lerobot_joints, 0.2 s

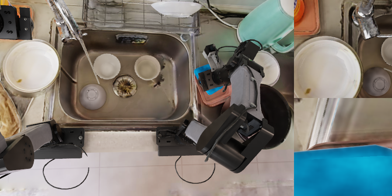R joints -32 77 45 -49 -6 -49, 211 -330 268, 17 4 -98, 30 -95 1, 70. L joints 12 77 99 -85 6 11, 273 270 518, 44 0 -90, -1 -100 0, 92. Camera -5 5 1049, 18 -12 -98, -2 -99 12
{"right_j1.pos": -31.6, "right_j2.pos": 77.4, "right_j3.pos": 44.6, "right_j4.pos": -49.4, "right_j5.pos": -6.3, "right_j6.pos": -48.6, "right_grip.pos": 76, "left_j1.pos": 11.7, "left_j2.pos": 77.1, "left_j3.pos": 98.7, "left_j4.pos": -85.3, "left_j5.pos": 6.2, "left_j6.pos": 10.6, "left_grip.pos": 100}

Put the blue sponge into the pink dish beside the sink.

{"right_j1.pos": -38.7, "right_j2.pos": 83.2, "right_j3.pos": 47.9, "right_j4.pos": -48.6, "right_j5.pos": -10.6, "right_j6.pos": -58.7, "right_grip.pos": 32, "left_j1.pos": 11.7, "left_j2.pos": 77.1, "left_j3.pos": 98.7, "left_j4.pos": -85.3, "left_j5.pos": 6.2, "left_j6.pos": 10.6, "left_grip.pos": 100}
